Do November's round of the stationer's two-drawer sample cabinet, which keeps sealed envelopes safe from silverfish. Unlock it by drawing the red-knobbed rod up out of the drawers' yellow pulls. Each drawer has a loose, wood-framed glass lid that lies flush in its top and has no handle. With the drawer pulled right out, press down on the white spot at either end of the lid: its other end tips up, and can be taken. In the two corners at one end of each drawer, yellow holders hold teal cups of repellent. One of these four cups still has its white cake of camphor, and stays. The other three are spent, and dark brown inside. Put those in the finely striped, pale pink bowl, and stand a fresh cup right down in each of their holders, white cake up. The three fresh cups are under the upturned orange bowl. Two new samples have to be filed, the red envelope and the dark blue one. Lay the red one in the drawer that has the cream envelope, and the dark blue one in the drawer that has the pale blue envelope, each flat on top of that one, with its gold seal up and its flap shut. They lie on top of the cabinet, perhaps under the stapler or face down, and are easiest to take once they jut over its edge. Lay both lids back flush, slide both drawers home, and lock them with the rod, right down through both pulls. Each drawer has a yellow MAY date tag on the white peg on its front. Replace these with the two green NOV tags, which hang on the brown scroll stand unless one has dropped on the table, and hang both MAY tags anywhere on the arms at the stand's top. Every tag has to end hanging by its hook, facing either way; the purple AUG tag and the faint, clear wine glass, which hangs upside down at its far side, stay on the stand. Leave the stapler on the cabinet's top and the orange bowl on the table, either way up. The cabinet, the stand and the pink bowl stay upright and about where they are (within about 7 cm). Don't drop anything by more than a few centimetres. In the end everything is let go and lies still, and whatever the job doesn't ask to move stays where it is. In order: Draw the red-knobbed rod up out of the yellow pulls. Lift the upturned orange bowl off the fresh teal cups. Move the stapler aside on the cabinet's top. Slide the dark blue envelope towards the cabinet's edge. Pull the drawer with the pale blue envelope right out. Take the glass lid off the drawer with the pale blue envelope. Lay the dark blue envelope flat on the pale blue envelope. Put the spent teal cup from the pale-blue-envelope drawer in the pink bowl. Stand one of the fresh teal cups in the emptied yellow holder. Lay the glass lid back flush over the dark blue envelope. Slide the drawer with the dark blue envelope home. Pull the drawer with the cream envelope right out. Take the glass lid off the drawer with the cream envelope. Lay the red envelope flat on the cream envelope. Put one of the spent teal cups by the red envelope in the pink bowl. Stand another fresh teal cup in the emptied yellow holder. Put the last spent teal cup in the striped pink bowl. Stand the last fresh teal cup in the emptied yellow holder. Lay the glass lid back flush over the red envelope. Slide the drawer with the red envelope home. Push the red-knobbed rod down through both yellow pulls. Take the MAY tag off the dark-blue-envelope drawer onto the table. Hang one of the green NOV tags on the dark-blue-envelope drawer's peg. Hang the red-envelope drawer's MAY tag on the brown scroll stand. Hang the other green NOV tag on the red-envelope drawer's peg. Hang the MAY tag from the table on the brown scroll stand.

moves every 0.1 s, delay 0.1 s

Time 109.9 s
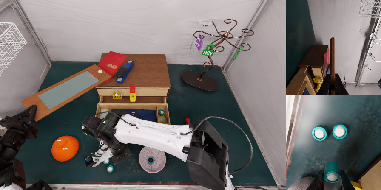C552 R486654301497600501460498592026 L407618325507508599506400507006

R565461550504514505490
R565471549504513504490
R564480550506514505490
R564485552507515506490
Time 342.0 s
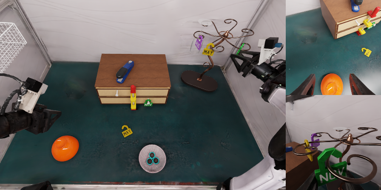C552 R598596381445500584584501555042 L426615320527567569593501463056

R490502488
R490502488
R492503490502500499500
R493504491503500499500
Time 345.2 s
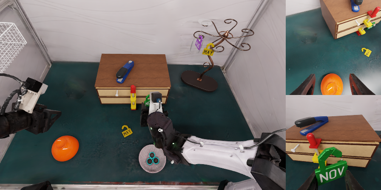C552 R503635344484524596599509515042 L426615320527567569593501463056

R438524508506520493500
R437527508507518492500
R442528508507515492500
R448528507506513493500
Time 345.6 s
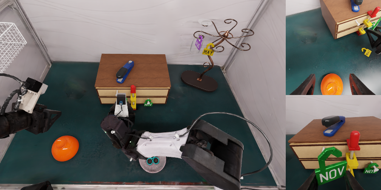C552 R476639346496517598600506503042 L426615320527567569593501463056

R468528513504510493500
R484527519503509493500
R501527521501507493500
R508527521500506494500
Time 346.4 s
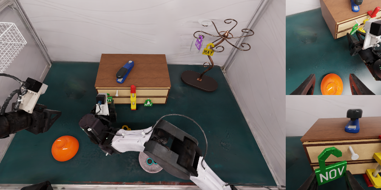C552 R465644353503512599600502497042 L426615320527567569593501463056

R506517504500503497500
R506518504500503497500
R506516504500503497500
R506510504500502498500
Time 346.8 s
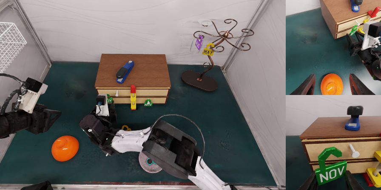C552 R465648353504512599600500496042 L426615320527567569593501463056

R505503503
R503499501
hold
hold
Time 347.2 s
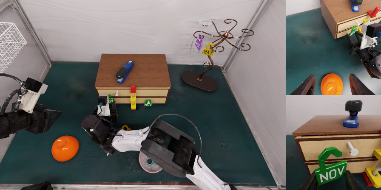C552 R467648354506512599600500494042 L426615320527567569593501463056

hold
hold
hold
hold
hold
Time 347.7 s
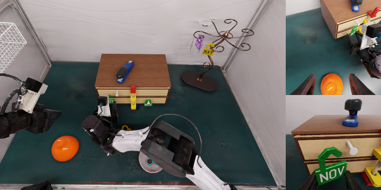C552 R467649354506512599600499494042 L426615320527567569593501463056

R499499499
R499498499
hold
R500498504
R500498508
R499497513
R499497518
R497497520
R496500520
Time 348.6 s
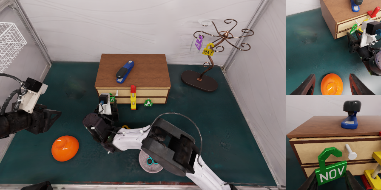C552 R468647358507511599600500492042 L426615320527567569593501463056

R495505513
R494508507
R498506504
R501503504
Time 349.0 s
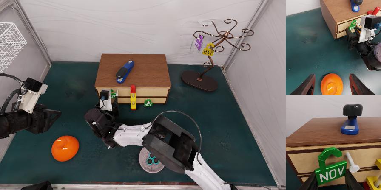C552 R468647360507511599600500493042 L426615320527567569593501463056

R505502505
R509501505
R507497505
R502490504
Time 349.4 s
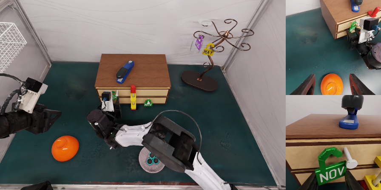C552 R471651361508513599600496493042 L426615320527567569593501463056

R497485503501499504500
R496484502502499504500
R497484502502499504500
R497484502502499504500
R496485502501499504500
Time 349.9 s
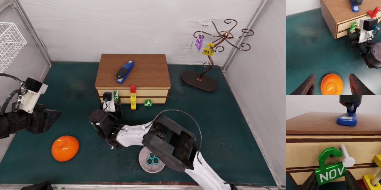C552 R471651361508513599600496493042 L426615320527567569593501463056

R497486502501499503500
R498491502
R499497502
hold
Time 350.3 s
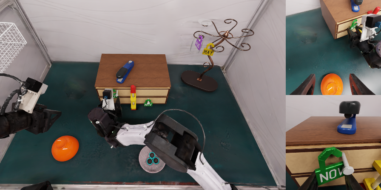C552 R471648361506513599600499494042 L426615320527567569593501463056

hold
hold
R503499500
R506499499501500501500
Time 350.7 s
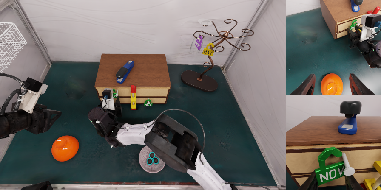C552 R470648361506513599600499494042 L426615320527567569593501463056

R510499499
R514500498
R515501499
R514501499
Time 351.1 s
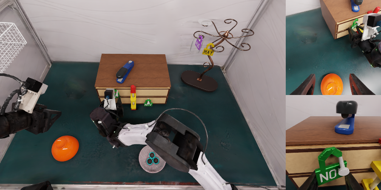C552 R472648361506513599600499494042 L426615320527567569593501463056

R510501499
R507501498
R504504497
R504506497
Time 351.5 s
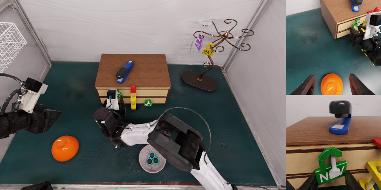C552 R475648361506512599600500494042 L426615320527567569593501463056

R504509497
R503512496
R503512496
R503512497
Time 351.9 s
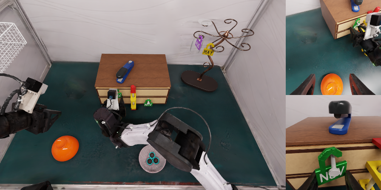C552 R475648361505512599600501495042 L426615320527567569593501463056

R503512497
R503512497
R503512496
R503512496
R503512497
R502511497499501497500
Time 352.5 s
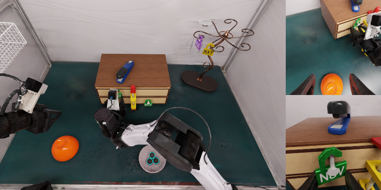C552 R475648361505511599600502495042 L426615320527567569593501463056

R502511498498501497500
R502511499498501497500
R502510499498501497500
R502509499498500497500
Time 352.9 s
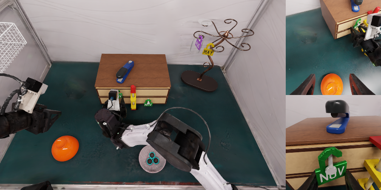C552 R476649361506511599600502494042 L426615320527567569593501463056

R501506499
R501504500
hold
hold
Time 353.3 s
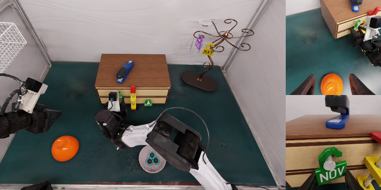C552 R476650361507512599600499493042 L426615320527567569593501463056

hold
hold
hold
R499500500500500500516
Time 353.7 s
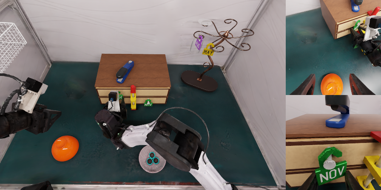C552 R476650361507512599600499493042 L426615320527567569593501463056

R499500500500500500516
R499499500500500500510
hold
hold
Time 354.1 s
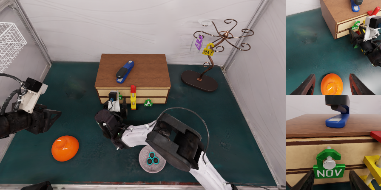C552 R476651361507513599600499493057 L426615320527567569593501463056

hold
R500498494500501501500
R501498487
R499502474498499498500
R494505462496496495500
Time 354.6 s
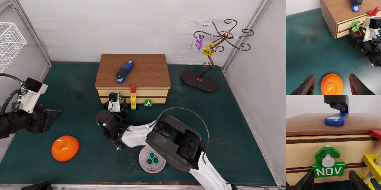C552 R477653359507514599600498493057 L426615320527567569593501463056

R497505456488489489500
R502501456481483484500
R512497461471480482500
R516501464463478481500
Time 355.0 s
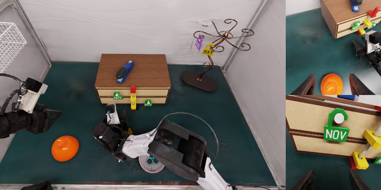C552 R477658345497530595598481509057 L426615320527567569593501463056

R519510463456479480500
R524521459450480478500
R527523459446484480500
R528518457444487482500
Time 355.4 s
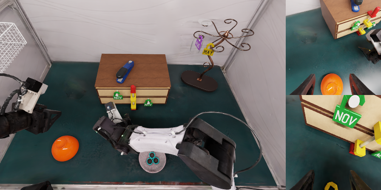C552 R480661337490568572589474537057 L426615320527567569593501463056

R526510457444492486500
R523507457445495488500
R520513462450498489500
R521519464454500489500
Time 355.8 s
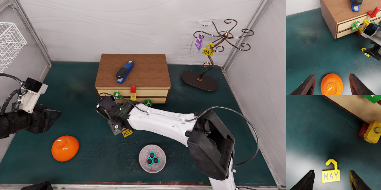C552 R483661331493594533586489550057 L426615320527567569593501463056

R519516469464501491500
R515508475473501494500
R511500480483500497500
R507497486489499498500
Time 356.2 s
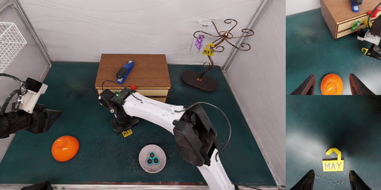C552 R486666326499600505587498550057 L426615320527567569593501463056

R505497490493499499500
R504497494496499499500
R504498495497499499500
R503498496497499499500
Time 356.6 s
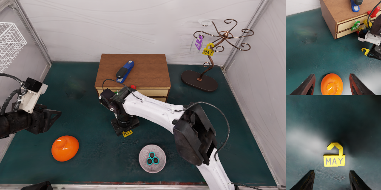C552 R487665324500600502587499550057 L426615320527567569593501463056

R503498497
R502498499
hold
hold
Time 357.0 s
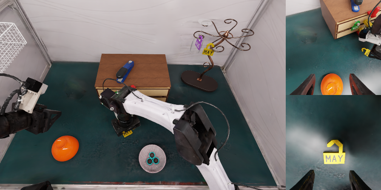C552 R487665324500600500586500550057 L426615320527567569593501463056

hold
hold
R499508501501499501500
R499515502
R501521501
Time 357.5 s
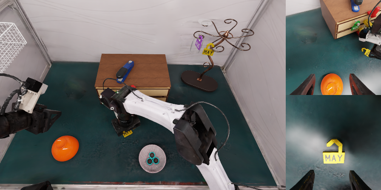C552 R487666324500600500586500551057 L426615320527567569593501463056

R503523501
R503521501
R502519500500499500500
R500513501
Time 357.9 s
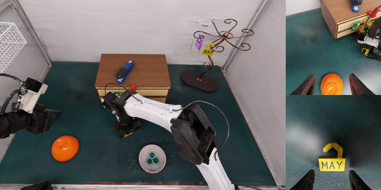C552 R489671324501600500586499552057 L426615320527567569593501463056

R499509501
R500506500
R501504499
R501504499
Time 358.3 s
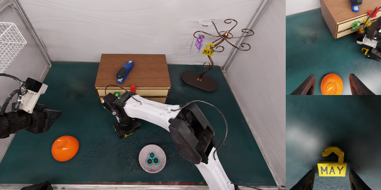C552 R488672324501600500585500552057 L426615320527567569593501463056

R501504499
R501503499
R501502499
R501502499
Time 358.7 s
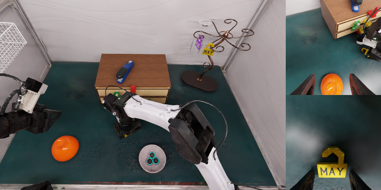C552 R488673324501600500585500552057 L426615320527567569593501463056

R501502499
hold
R501502500
hold
R501502499
hold
R501502500
